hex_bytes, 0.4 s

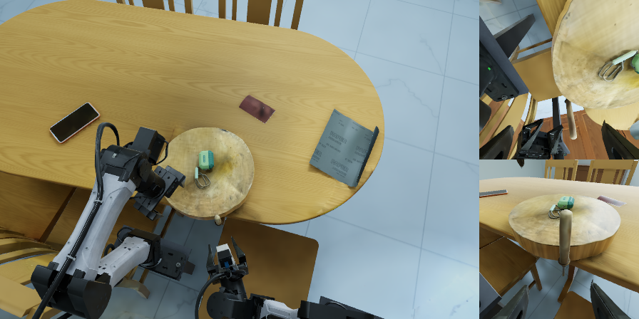R -50 900 113, -27 26 93, 96 0 28, 60. L -183 806 220, 23 97 -5, 55 -9 83, 87. Camera 967, 0 92 38, 100 0 0

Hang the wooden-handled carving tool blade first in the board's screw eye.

7F68068057FE7FB7F355F8008008008008008000C6
